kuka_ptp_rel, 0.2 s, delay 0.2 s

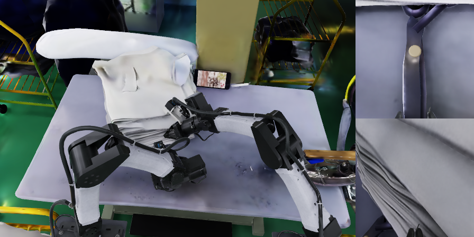R joints 43 139 103 -11 -33 2, 376 137 52, 4 79 -61, 83 -37 -43, 0. L joints -61 103 52 -38 -37 -85, 227 139 25, 54 28 -80, 43 -90 -3, 20. Camera -297 34 948, 65 6 -76, 8 -100 -1

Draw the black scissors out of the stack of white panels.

R: PTP_REL {A1 -0.04, A2 -0.06, A3 -0.14, A4 0.07, A5 -0.04, A6 -0.03}
L: PTP_REL {A1 -2.41, A2 0.85, A3 0.71, A4 -1.53, A5 0.06, A6 -2.89}
L: GRIP(0.0)
